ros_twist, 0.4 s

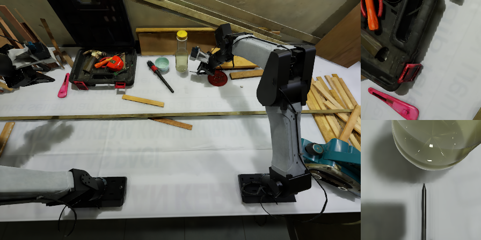R 548 -102 20, 21 54 -82, 97 -24 10, 22. L 369 459 204, 45 -13 -88, -84 -38 -38, 35. Camera 63 10 539, 36 -1 -93, -2 -100 0

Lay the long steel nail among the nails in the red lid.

right_twist: {linear: {x: 0.003, y: 0.006, z: -0.008}, angular: {x: 0.00, y: 0.00, z: 0.00}}
right_gripper: {position: 0.022}
left_twist: {linear: {x: 0.000, y: 0.000, z: 0.000}, angular: {x: 0.00, y: 0.00, z: 0.00}}
left_gripper: {position: 0.036}
